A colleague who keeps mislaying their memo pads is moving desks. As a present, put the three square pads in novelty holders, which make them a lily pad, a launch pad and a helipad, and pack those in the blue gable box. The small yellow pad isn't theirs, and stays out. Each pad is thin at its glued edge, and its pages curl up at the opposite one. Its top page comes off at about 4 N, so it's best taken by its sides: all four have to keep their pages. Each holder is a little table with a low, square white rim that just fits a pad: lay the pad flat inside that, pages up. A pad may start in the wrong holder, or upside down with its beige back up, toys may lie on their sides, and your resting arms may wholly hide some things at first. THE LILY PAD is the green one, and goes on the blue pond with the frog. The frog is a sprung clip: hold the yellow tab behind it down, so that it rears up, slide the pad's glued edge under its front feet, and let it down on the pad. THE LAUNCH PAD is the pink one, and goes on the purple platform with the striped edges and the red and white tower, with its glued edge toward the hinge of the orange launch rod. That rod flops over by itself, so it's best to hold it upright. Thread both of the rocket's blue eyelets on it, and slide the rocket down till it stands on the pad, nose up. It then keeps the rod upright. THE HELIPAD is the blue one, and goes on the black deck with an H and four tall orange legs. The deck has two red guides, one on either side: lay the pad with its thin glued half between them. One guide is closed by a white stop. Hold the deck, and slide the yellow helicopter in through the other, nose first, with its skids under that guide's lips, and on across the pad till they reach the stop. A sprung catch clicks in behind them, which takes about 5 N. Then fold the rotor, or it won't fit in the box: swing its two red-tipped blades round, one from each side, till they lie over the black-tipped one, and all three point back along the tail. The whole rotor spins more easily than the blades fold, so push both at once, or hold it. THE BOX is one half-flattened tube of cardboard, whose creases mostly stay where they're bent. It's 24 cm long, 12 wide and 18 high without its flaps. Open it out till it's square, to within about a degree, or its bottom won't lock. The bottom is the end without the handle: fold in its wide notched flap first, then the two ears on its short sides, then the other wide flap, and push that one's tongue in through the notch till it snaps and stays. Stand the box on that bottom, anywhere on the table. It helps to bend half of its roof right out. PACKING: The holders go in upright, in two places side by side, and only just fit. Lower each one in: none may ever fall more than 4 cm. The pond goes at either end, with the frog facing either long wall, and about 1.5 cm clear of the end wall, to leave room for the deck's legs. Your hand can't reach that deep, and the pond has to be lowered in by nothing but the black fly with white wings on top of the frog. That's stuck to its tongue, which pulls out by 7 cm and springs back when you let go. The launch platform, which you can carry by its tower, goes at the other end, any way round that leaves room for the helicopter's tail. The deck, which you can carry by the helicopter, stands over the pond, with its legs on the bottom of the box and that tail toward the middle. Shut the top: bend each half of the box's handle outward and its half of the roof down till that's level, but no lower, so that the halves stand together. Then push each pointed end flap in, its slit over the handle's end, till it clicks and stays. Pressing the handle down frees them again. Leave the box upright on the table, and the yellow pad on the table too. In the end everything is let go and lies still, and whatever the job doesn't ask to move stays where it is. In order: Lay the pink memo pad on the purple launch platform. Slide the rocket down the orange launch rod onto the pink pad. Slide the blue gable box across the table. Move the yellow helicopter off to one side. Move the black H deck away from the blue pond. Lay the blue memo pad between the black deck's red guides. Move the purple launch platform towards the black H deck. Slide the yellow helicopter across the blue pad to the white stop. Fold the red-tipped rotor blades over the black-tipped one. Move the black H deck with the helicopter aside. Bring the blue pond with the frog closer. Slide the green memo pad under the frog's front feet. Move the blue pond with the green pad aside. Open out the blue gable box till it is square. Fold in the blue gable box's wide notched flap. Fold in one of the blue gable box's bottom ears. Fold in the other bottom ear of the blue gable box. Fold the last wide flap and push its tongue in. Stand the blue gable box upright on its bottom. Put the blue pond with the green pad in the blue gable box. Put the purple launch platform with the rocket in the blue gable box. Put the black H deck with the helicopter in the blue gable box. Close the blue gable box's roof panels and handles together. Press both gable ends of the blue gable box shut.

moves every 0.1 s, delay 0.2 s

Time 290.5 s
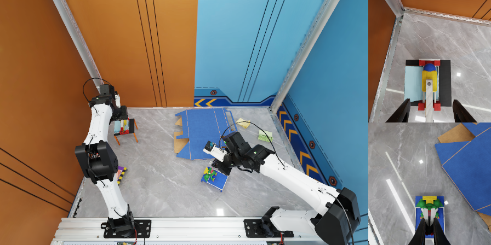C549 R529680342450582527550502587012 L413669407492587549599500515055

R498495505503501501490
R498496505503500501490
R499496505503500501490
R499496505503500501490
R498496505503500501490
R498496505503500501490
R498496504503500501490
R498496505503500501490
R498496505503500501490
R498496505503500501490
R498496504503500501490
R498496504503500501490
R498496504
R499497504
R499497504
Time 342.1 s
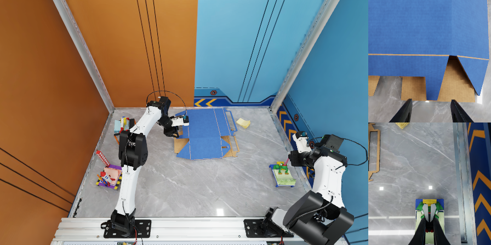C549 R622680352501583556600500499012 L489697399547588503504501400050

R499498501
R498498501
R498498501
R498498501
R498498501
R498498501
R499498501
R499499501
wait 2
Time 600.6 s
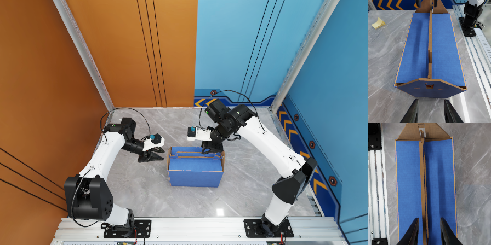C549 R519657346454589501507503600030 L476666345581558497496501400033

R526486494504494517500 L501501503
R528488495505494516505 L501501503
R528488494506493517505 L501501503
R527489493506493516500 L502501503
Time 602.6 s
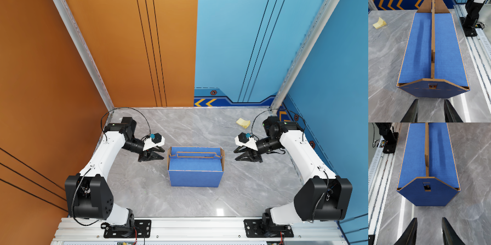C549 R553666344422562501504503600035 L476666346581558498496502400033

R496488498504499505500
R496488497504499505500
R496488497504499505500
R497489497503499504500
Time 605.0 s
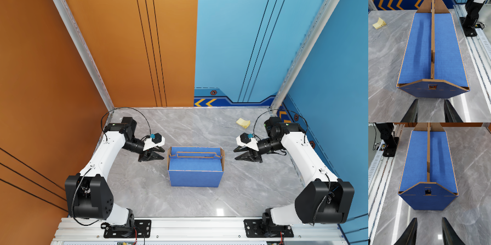C549 R552664344419558503503499600035 L476666346581558497496502400033

R486502499 L513498498
R481503500 L511498499
R478503501 L506498499
R478503504
R479504506501503500500 L499499499
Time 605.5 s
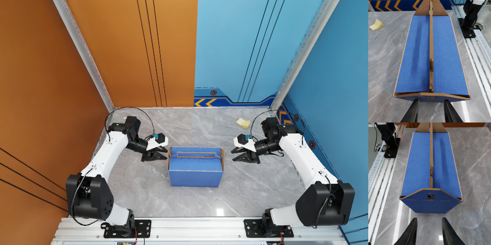C549 R548664343419558502502500600035 L479666346582558496494501400033

R485503507501503500500 L499499498
R489502508501504499500 L502498497
R491500509502503499500 L505498497
R490501507502502499500 L508498496
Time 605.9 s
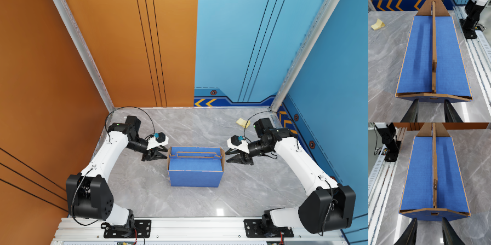C549 R542665342418557501502501600035 L480666347582558496495500400033

R490502507502502498500 L508499497
R490504506502502498500 L508500497
R490504506502502498500 L507503497
R493504506502502498500 L505504497
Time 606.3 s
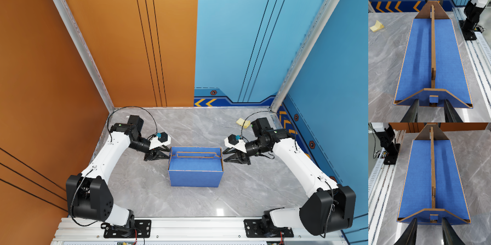C549 R539665342417556501503502600035 L482665346582557496495501400033

R493504507503502497500 L504505497
R493505507503501497500 L505505497
R494505507503501497500 L503505497
R496505507503501498500 L501505497
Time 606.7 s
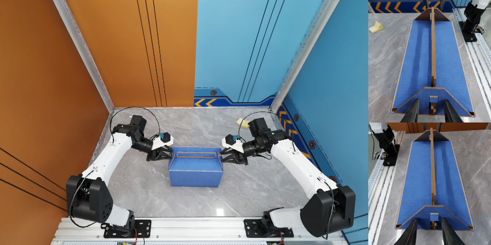C549 R537665342417556501503503600035 L485665346582557496495500400033

R497505507503501498500 L501505497
R497505506503501498500 L501505497
R497505506503501498500 L501505497
R497505506503500498500 L501505497
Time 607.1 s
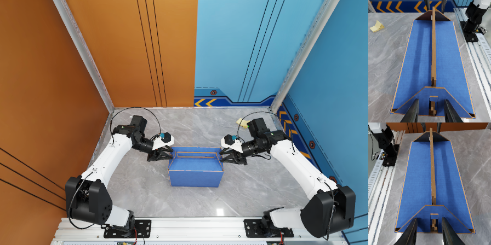C549 R536665342417556502504503600035 L485665346582558497496500400033

R497505506503500498500 L501505497
R497505506503500498500 L501505497
R497505506503500498500 L501505497
R497505506503500498500 L501505498
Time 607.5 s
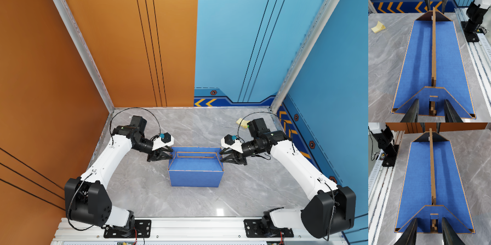C549 R536665342417556502504503600035 L485665346582557498497502400033

R497505506503500498500 L501505498
R497505506503500498500 L501505497
R498505506503500498500 L501505497
R498505506503500498500 L501505498
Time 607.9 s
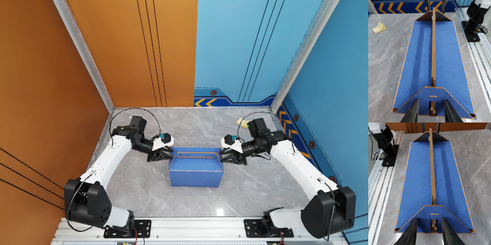C549 R536665342417556502504502600035 L485665346582557499497502400033

R498505505 L501505497
R498505505 L501505497
R498505505 L501505497
R498505505 L501505497
R498505505 L501505498
R498504505 L501505498
R498504505 L501505497
R498504505 L501505497
R498505505 L501505497
R506505504 L492505498
R514505504 L484505499
R522505503 L476505500
R527504501 L470504501
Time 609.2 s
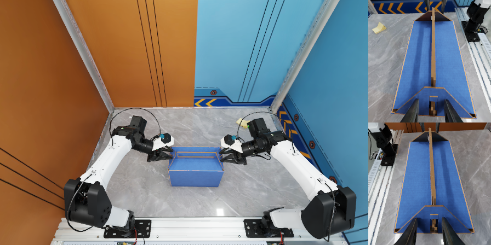C549 R536665343418557503504501600035 L485665346582557499496503400033

R528498498 L471497501
R526491496 L476489499
R522484495499497501500 L480486498501503499500
R517482494499497502500 L485487497
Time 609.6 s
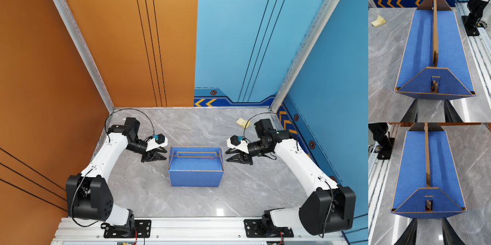C549 R545667344419559506506499600035 L477668347581559498497501400033

R513485492498497502500 L489490497
R510487493498497502500 L492492497
R509488494498498502500 L492492498
R508488495498499502500 L492492499
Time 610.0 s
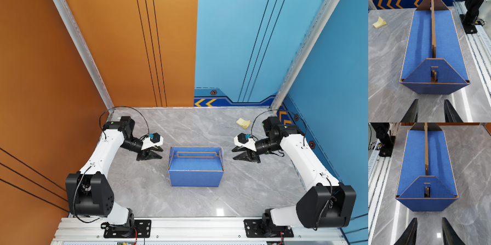C549 R550664344420559505505498600035 L474666347580559497494503400033

R505490496498499502500 L493493500
R505490497498499502500 L495494500
R506490498498499502500 L496494500
R507490498498500502500 L496494501
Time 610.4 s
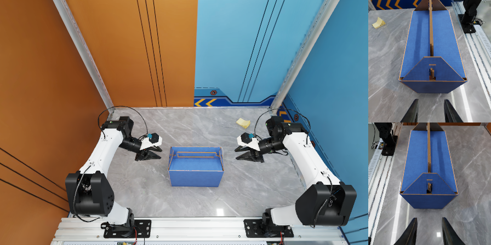C549 R553662344420560504504497600035 L473665346581559496493503400033

R505491498498500502500 L496494501
R502493497498500502500 L496494501
R501494498498500503500 L496494501
R501494498497501503500 L496494501
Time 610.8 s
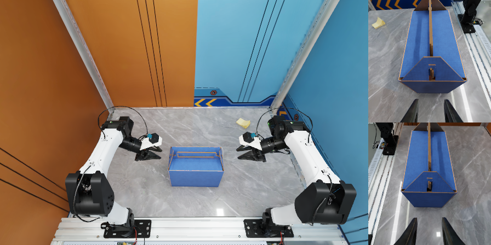C549 R554661343420560504503497600035 L473665346581559496493503400033

R501494499497501502500 L497495500
R500494499497501502500 L498496499
R500494499497501502500 L500497499
R500494499498501502500 L500498500
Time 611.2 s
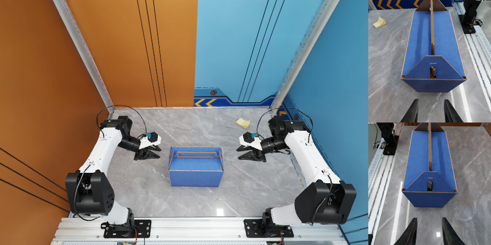C549 R554661343420560504503497600035 L472664347581559496494502400033

R500494499498500502500 L500498500
R500494499498500502500
R500494499498501502500 L500498500
R500494499497501502500 L500498501
R500494499497501502500 L500498501
R500494499498500502500 L501498501
R500494499498500502500 L501498501
R500494499498501502500 L501498500
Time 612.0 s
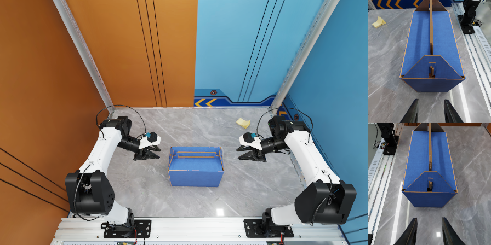C549 R554661343420560504503497600035 L471664346581559496494502400033

R500494499497501502500 L501498500
R500494499497501502500 L501498500
R500494499498501502500 L501498501
R500494499498500502500 L501498500
R500494499498500502500
R500494499498501502500
R500494499497501502500
R500494499498501502500
R500494499498500502500
R500494499498500502500
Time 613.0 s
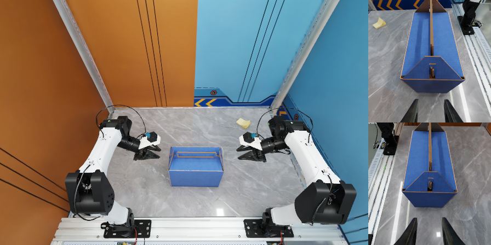C549 R554661343420560504503497600035 L472664346581558496494502400033

done
